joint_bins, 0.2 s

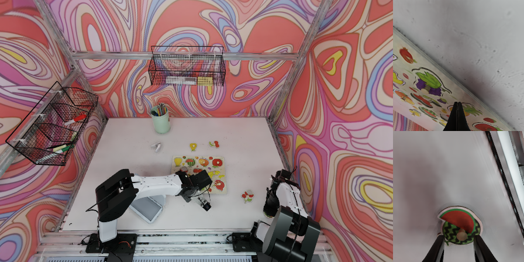R joints -28 68 31 -53 7 91, 125 -396 26, -5 -9 -99, -87 50 0, 35. L joints -63 111 72 -36 -17 78, 224 -37 33, 36 -10 -93, -58 75 -31, 0. Camera -127 -48 895, 65 -1 -76, -1 -100 0

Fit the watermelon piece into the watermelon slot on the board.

128 128 128 128 127 128 96 128 128 128 128 128 128 0
